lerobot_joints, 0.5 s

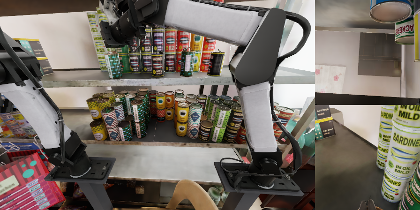R joints 73 113 129 -31 21 4, 228 216 426, 60 76 -24, 79 -62 1, 0. L joints 96 95 82 -91 56 -76, 110 578 219, 83 -4 -55, 2 100 -4, 92. Camera -245 -5 407, 89 8 -46, 7 -100 -3
{"right_j1.pos": 72.6, "right_j2.pos": 113.3, "right_j3.pos": 129.2, "right_j4.pos": -30.8, "right_j5.pos": 20.5, "right_j6.pos": 4.3, "right_grip.pos": 0, "left_j1.pos": 96.2, "left_j2.pos": 94.9, "left_j3.pos": 81.6, "left_j4.pos": -90.5, "left_j5.pos": 55.7, "left_j6.pos": -76.4, "left_grip.pos": 100}

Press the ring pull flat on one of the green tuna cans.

{"right_j1.pos": 72.4, "right_j2.pos": 118.1, "right_j3.pos": 133.3, "right_j4.pos": -40.1, "right_j5.pos": 19.2, "right_j6.pos": 5.9, "right_grip.pos": 0, "left_j1.pos": 96.2, "left_j2.pos": 94.9, "left_j3.pos": 81.6, "left_j4.pos": -90.5, "left_j5.pos": 55.7, "left_j6.pos": -76.4, "left_grip.pos": 100}
